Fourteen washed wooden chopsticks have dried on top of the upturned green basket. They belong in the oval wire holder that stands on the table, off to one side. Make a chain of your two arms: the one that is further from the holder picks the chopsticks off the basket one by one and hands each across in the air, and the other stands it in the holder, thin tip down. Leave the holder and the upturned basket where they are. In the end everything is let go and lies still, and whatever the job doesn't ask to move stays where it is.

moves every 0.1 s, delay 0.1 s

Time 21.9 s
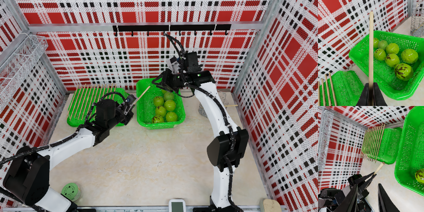C550 R491640400419547535556579523030 L465667393546534582574537444006

R502495499 L503470492509503495496
R502495499 L503471494508502495496
R502496499 L503480496506502497496
R502497499 L502493498
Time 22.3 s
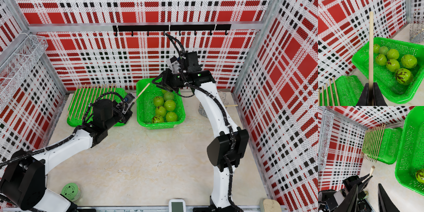C550 R491639400419547536556580523030 L466660391549526583574539445006

L501503500
L500505500
L500505500
L500504500
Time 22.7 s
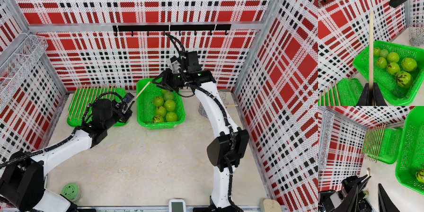C550 R491639399419547535556580522030 L466658391550524584574539445006

L500505500
L500504500
L500504500
L500504501
L500503501
L499503501
R491505504 L499503501
R482510508 L500503501
R476515513501501500500 L500503501
R471519517 L500502501
R476518517 L500502501
